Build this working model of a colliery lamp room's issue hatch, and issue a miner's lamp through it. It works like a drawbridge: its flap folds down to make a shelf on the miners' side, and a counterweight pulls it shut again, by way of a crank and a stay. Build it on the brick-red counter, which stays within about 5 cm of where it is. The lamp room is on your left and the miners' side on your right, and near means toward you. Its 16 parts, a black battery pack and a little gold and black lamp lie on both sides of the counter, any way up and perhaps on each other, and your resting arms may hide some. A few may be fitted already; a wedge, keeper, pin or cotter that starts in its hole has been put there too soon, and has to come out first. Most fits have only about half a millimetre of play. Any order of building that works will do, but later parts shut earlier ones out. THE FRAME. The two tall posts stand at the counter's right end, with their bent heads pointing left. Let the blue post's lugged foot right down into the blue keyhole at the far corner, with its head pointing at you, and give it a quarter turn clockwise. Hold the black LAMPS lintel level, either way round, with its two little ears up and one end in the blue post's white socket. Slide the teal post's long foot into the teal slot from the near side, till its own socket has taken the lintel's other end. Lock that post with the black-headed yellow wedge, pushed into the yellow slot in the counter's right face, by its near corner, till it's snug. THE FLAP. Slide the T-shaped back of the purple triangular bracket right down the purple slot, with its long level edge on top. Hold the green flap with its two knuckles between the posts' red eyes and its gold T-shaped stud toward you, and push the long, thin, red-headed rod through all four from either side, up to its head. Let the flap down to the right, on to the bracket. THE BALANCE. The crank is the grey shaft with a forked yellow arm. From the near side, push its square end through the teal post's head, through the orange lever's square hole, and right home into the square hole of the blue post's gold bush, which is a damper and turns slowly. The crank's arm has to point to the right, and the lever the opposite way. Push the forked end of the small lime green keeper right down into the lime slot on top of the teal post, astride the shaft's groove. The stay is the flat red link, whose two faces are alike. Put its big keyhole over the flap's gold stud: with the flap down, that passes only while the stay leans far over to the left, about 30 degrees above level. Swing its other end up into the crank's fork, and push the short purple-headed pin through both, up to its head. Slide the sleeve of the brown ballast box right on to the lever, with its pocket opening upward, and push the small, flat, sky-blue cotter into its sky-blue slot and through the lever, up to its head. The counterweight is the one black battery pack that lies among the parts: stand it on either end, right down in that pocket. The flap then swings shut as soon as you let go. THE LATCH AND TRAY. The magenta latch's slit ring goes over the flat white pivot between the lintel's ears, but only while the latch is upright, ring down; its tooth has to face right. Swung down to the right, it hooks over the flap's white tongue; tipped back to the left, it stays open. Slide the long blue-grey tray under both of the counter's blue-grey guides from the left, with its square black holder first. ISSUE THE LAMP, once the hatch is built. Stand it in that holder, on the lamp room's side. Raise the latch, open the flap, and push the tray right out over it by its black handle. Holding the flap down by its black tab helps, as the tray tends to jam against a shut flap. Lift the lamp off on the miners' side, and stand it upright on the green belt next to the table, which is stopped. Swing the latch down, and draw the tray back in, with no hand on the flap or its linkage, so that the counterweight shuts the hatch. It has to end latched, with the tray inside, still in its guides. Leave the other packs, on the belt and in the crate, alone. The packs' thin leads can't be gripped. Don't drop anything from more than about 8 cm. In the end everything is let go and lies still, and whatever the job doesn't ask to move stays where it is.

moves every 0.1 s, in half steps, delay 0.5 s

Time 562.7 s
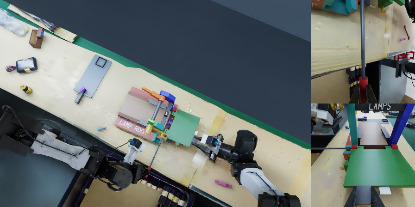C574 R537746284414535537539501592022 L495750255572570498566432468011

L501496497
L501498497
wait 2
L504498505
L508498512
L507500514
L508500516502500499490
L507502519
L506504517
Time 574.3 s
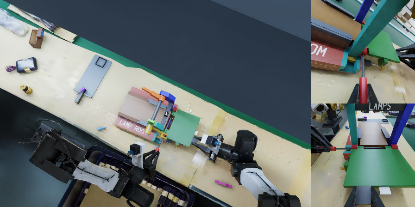C574 R537746284414535537539501592022 L503750274559538571577448464012

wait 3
L502498504494500487490
L504498507486500476490
L505496511481500465490
L508494512477500462490
L511494517482498473490
L512494521488498484490
L510496520492498493490
R499500498 L507498519
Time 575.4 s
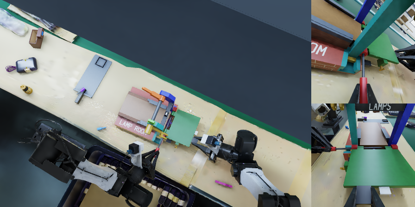C574 R537746284414535537539501592022 L503750274563535569572440466012

R497500495500502500490 L507498519
R497500495 L508498521
R497500495 L510498524
R498500496496502502490 L511498528
R498500496495502503490 L511496528
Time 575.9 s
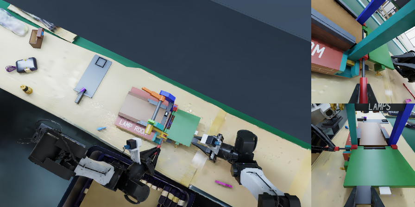C574 R537746284414535537540500592022 L504750276566533568565430470012

R500500500500500500490 L500500500500500500490
L500500500
hold
hold
L501498506498498496490
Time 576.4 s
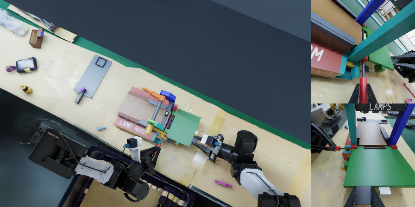C574 R537746284414535538540499592022 L505750278566533567565431469012

L503496510496496495490
R501500502498500501490 L503494516495494494490
R500500500 L506494522496496495490
R499500498498502501490 L508494525496496495490
L508494525496496495490
R499500498496502502490 L508494525496496495490
R502502499493502504490 L507494523496496495490
R501502502493500504490 L506496522496496495490
R502502504491498504490 L506494522496496495490
R503500505493496504490 L506496522496496495490
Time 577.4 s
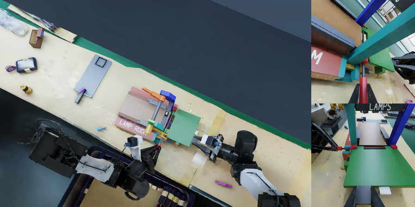C574 R537746284414535538540499592022 L505750279567533567565431469012

R503502505495494503490 L506496522496496497490
R503502505498494501490 L505496520496496497490
R500502504503496501490 L504496518
R499502503506498499490 L502496519
R498502501508500498490 L502496519
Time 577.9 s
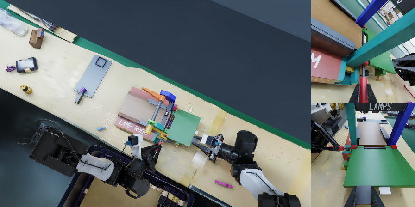C574 R537746284414535537540500592022 L506749280567533567565430470012

R498502496510502497490 L503496521
R498502496510504497490 L502496519
R500500496506506499490 L503496514
R500500496502508499490 L503496516
R501500497496506502490 L504496518
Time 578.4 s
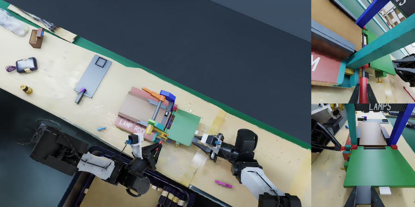C574 R537746284414536537539500592022 L506749281566533567565430470012

R502502499491504504490 L504496518
R503502501488500503490 L505496520
R504504505485496505490 L506496522
R505504506487494504490 L506496522
R504504507489490505490 L505496520
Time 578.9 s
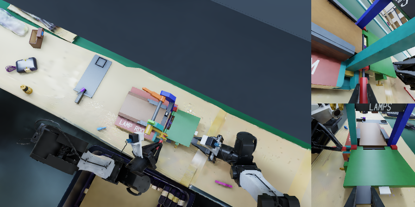C574 R537746284415535539542499591022 L506749281567533567565430470012

R501506502497494504490 L504496518
R498506496503498501490 L503496514
R500506496 L503498514
R501506497 L502498513
R502504499 L499498507
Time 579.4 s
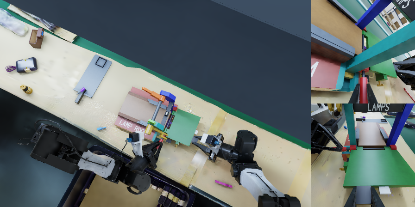C574 R537745285415536537540501592022 L507749282566533567564429471012

R503504501 L497498504
R503504501 L496498502
R501504502 L496498502
R503504501 L496498502
R503504501 L496498502
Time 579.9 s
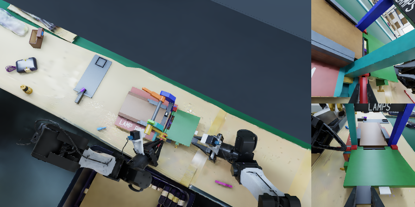C574 R537746284414535537540501592022 L508749284566533567565429472012

hold
R501504502
hold
hold
hold
hold
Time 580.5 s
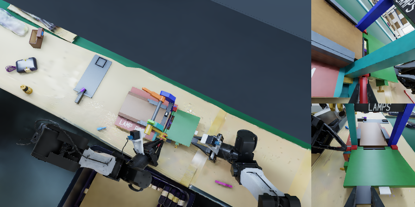C574 R537746284414535537540501592022 L508749284566533567564429472012

hold
hold
hold
hold
R502516499504500513490
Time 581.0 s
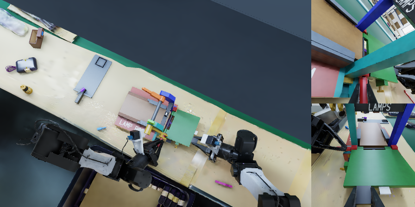C574 R537746284414535537539500592022 L508749284566533567564429472012

R504530498511500528490
R501526497510500524514
R499512498507500514508
R501496502503502505506
R499484507
R500492504
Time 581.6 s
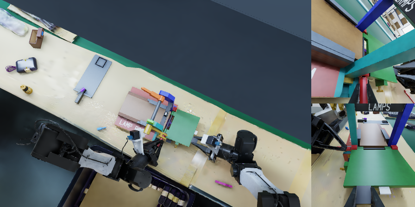C574 R537748284412529537539500592022 L507749284566533567565429472012

R499496503
hold
hold
hold
R510498497
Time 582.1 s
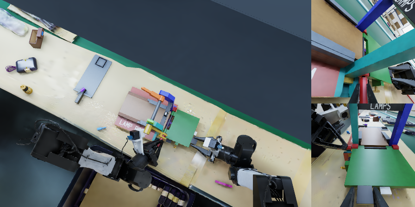C574 R537750284410522538539498592029 L507749284566533567565429472012

R517496494
R525494488
R532490484
R540482478
R546480471
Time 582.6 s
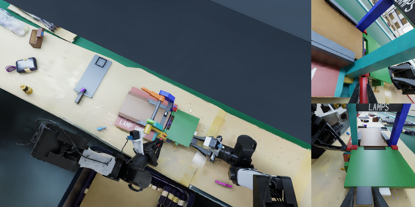C574 R537750284410522538539500592029 L507749284566533567564429472012

R532486473
R513492480
R498496487500494500500
R496494493
R496490497
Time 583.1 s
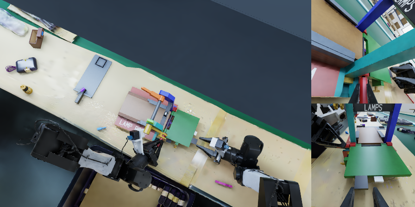C574 R545748282411522540541501591029 L507749284566533567564429472012

R497490499
R498488501
R498490501
R498494501
hold
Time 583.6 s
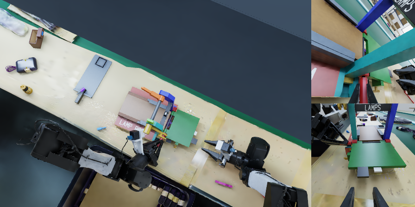C574 R547749280411523539541503591029 L507749284566533567564429472012

hold
hold
L501498506
L502496513
L502496513
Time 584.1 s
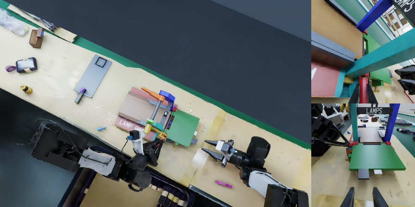C574 R547747280410522538540501592029 L507749284566533567564429472012

L502498513
L502498513
L502496513
L502498513
L502498513
L502498513
L502498513
L502498513
L501498506500500500516
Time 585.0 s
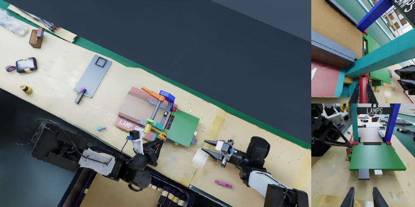C574 R547747280410522538539501592029 L507749284566533567564429472012

L500500500500500500516
L500500500500500500514
L513500485495506498500
L511498472492510497500
L508496461490514498500
L500492449488516499500
L493490441488516499500
L503490447488516497500
L511496459486514498500
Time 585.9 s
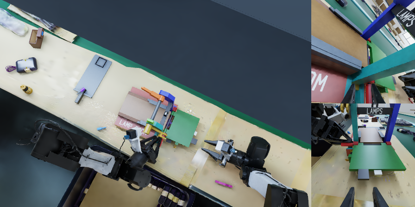C574 R547747280410522538539500592029 L504748288561530573566430473027

L519502471486512498500
L522502472486514498500
L525500470485514496500
L526500467485514496500
L525500470485514496500
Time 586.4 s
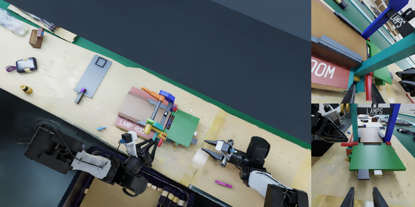C574 R547747280410522538539500592029 L500747284562529573566431471027

L524500471485514496500
L521500474488512497500
L515500481493510499500
L508502489496506502500
L503504496
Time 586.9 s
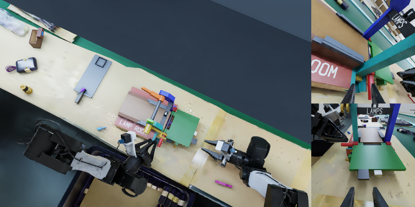C574 R547747280410522538539500592029 L500747283562530573567431472027

hold
hold
hold
hold
R501472493499508498500 L497500499505500506500
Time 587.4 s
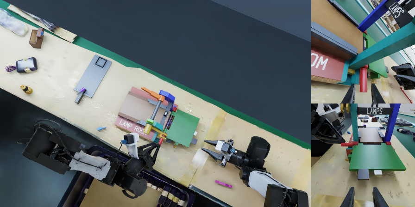C574 R547747280410522538539500592029 L503747280566533567564428473027

R500444487496516495500 L498498496510502511500
R501410475493528490500 L497498495511504514500
R504394471489536487500 L493500495515504517500
R508400467479546488500 L492500497516504519500
R512418465470552488500 L492500497516502519500
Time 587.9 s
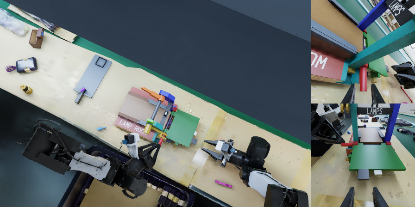C574 R547747280410522539540501592029 L503747280566533567564428472027

R514448464462554490500 L493498499518502518500
R518468469460554491500 L491498500519502520500
R523482478463552492500 L489500501519502522473
R525486483467548492500 L487500502521502521473
R525504492472538493500 L487500502521502521490
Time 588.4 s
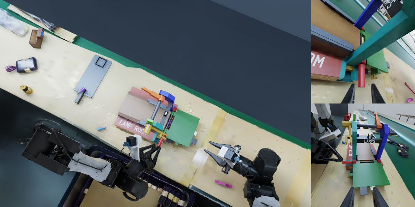C574 R545719274420524555555490583029 L504747278566535567569436466027

R525514501479526494500 L486502503521502521500
R523520506485518496500 L488500503523502520500
R517514507491512495500 L488500503524500522500
R515506508496510497500 L488502503524500522500
R513500509498508496500 L488504503524500522500
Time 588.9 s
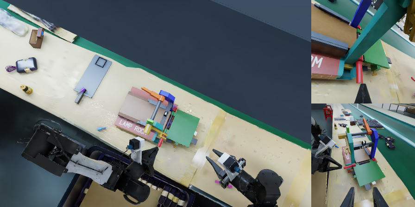C574 R545708268436535568572498569029 L503746276564537567574447458000

R510498506501506497500 L486510507525502523500
R505496506 L484514508526502525500
R504498503 L485514505526502525500
L487514504527502524500
L487516504528502526500
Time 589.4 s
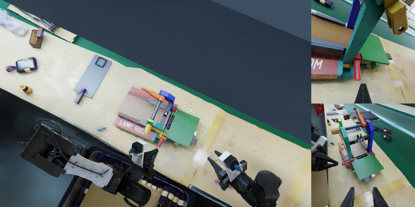C574 R547711268441541569576502565029 L504745274563538568577458452000

L485518505530502530500
L486516503531502532500
L486516503534504533500
L482518504536504533500
L480520505538506537500
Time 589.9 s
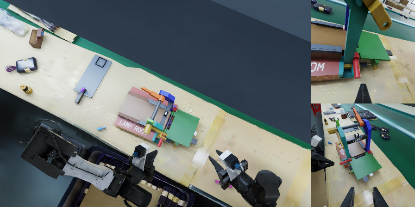C574 R547711268442542570577501563029 L503744273561538569579472446000

L481518502539506539500
L483516502540508541500
L484516503542506540500
L481518507541506538500
L485518514535504532500
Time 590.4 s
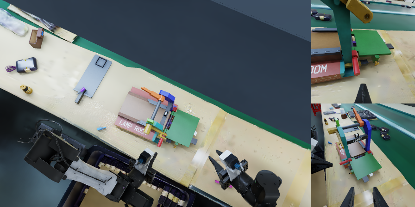C574 R547711268442542570577501563029 L502745271558539572579492440000

L487516520527502524500
L494514525521500516500
L500514527519500511500
L502514528515498508500
L502516532513498505500
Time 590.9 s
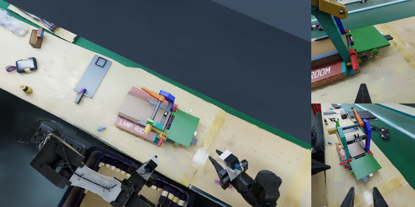C574 R547711268442541570577501563029 L502747268555538574575516436000

L500518536513496505500
L499520534513496505500
L498514528511496504500
L495514522510496502500
L492516520511496504500
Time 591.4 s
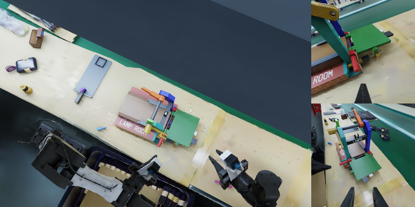C574 R547711268442541570577501563029 L502747270555538575572524435000

L490514520511496504500
L490514520511496504500
L490514520511496504500
L491514518509496505500
L493512512506498504500
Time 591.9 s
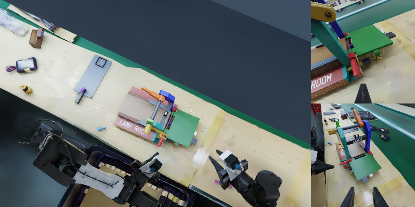C574 R547711268442541570577501563029 L504747272555538575572524435000

L495506507
L496502502
hold
hold
hold
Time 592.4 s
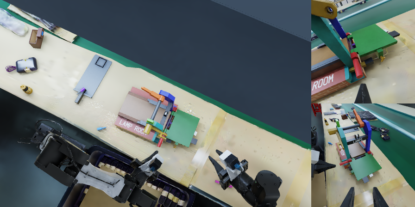C574 R547711268442541570577501564029 L503749274553536577573528437000

L504500505499498498500
L507498510499496498500
L509498514499494498500
L511498514498494496500
L511496508
L511494508500496496500
L511492508500496496500
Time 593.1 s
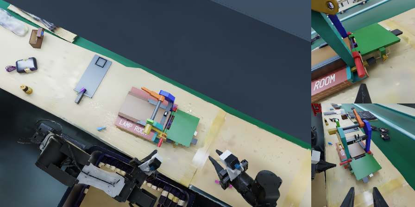C574 R547711268442541570577501564029 L502750275552535578573529438000

L512492505
L510492502
L508492498
L508494498
L508494498
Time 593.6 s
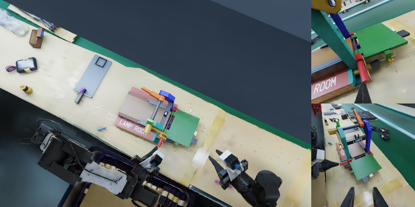C574 R547711268442541570577501564029 L503750278550534580575529441000

L508494498
L506494499
L504496500
hold
hold
hold
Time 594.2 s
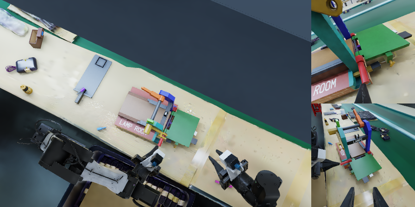C574 R547711268442541570577501564029 L504749278549534580576529441000

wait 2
R524508486488500490500 L493498486
R550516471476500483500 L489496472
R577528452464500471507 L479488470
R583540433452494466507 L469482473
R592570411438490459500 L460478482501504502500
R598590395427488455500 L461468488498506501500
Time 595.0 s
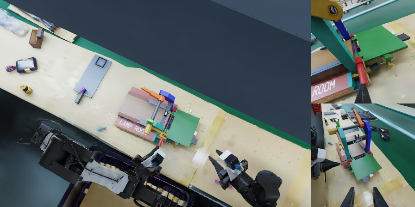C574 R548711268442542570577501563029 L504749278549534580576528441000

R601606384424486453500 L458458492496512497500
R603612378423484451500 L456448492494518496500
R602612381425484452500 L445436498489532496500
R604608389430484452500 L437428499485542496500
R591596404439486456500 L419416517480558496500
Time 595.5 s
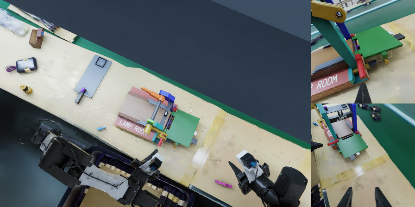C574 R569716262459568561582498558035 L502747274550534580576528441000

R580590414444488463500 L414406524475572494500
R564576426452490470500 L411412537476580496500
R557564439461492475500 L419418544480582496500
R547554450467494478500 L434442534489580501500
R540548454469494482500 L441472520500580509500
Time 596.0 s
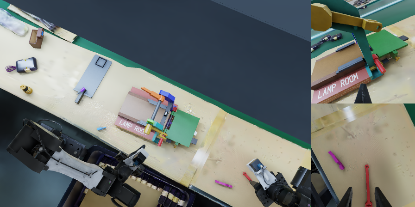C574 R591736246482595526580499560035 L487735279562535570566524429000

R525534464475494490500 L453504499504580518500
R512520470481496494500 L460520482503580521500
R500510473486496498500 L468510467497582512500
R494508474486498503500 L472488460493584504500
R490508474486498503500 L474466466492584493500
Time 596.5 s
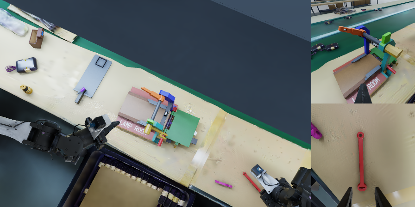C574 R602748238497600507579498562035 L468712299584532544545504411000

R490508474487498504500 L476458469489586487500
R489508477487498504500 L476456478489582483500
R489506481489498505500 L474452484493576477500
R491504486493498504500 L477446485499564471500
R494502492 L478444486507550468500
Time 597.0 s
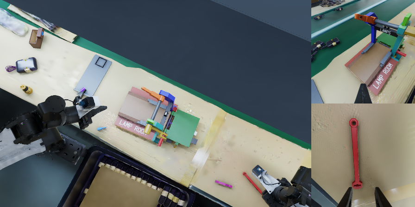C574 R605750237502600504578496562035 L457717310584546528528507404000

R496500497 L482446491509536469500
L486446498510524471500
L500454487507518474500
L510460480505514478500
L515462475503510479500
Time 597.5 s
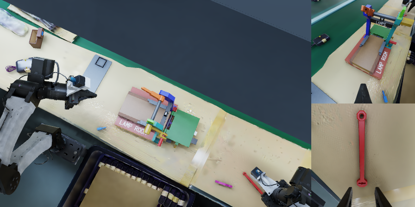C574 R603751234500600499578501563035 L448716319586551499502495400000

L515464481500506478500
L516466483498502479500
L515466486497502479500
L514470489498500481500
L513474489499500485500
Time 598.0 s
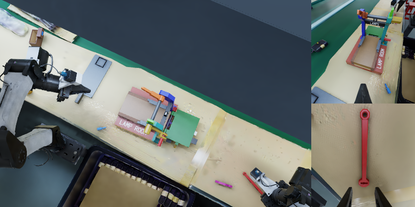C574 R603751234499600498578502563035 L444713321587548493492501400000

L510480493501500488500
L505488497498500492500
L504496498
hold
L501504502
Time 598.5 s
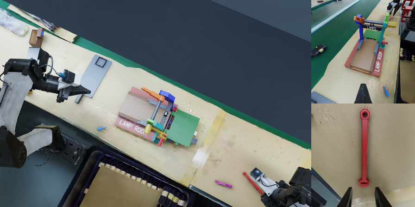C574 R603751234499600498578502563035 L445710320590543492491501400000

L499506503
L498506501
L500504500
hold
hold
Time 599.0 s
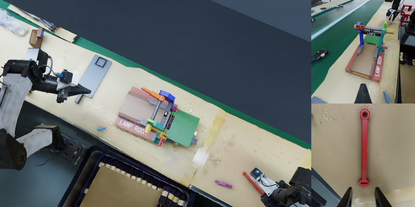C574 R603751234499600498578502563035 L446708320592539492491501400000

R500510504
R499520507
R498532505
R495542498
R494542496
R495538498
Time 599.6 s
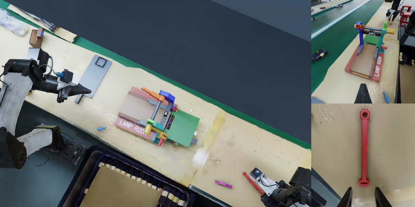C574 R603751234500600499578501563035 L446709320592539492491500400000

R497534499
R495532498
R494528496
R494524496
R494518496
